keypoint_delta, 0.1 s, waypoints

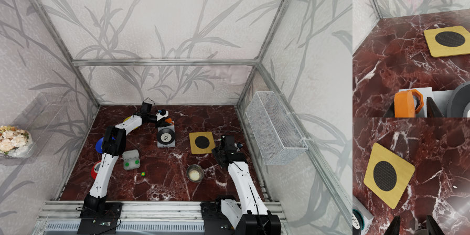R 226 783 361, 1 88 48, 48 42 -77, 35. L -59 839 631, 93 38 4, 0 9 -100, 31. Camera 905, -1 78 63, 100 1 0

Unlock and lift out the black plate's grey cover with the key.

R500499501498499503502502496 L466472495500503503495506512
